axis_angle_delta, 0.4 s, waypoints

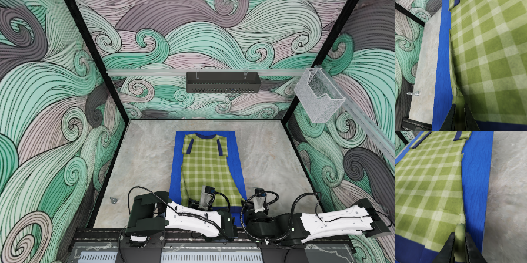R 122 -147 121, 78 35 -52, 24 -93 -28, 11. L 118 86 144, 73 39 -56, -3 -80 -60, 11. Camera -135 57 899, 65 0 -76, 0 -100 0

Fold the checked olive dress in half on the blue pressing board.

right position: -0.3 0.5 -0.2; rotation: 0.80 0.52 0.30 1.8; gripper: 0.0
left position: 0.8 -1.0 1.5; rotation: -0.25 -0.83 -0.50 5.8; gripper: 0.0
